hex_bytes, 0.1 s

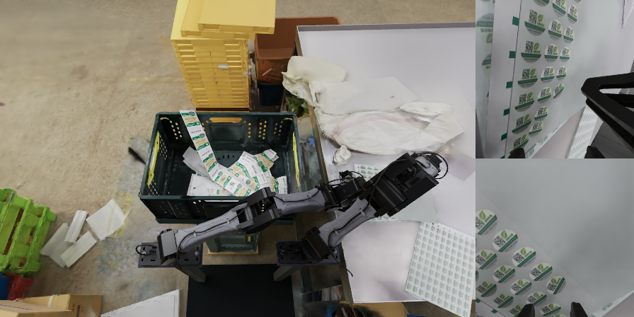R 545 955 362, 5 100 1, 65 -2 -76, 28. L 471 954 337, 82 57 10, 56 -82 9, 46. Camera 1008, -1 88 48, 100 1 0

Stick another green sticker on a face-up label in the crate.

7F98078148057F8801B258017E980E80080080082F
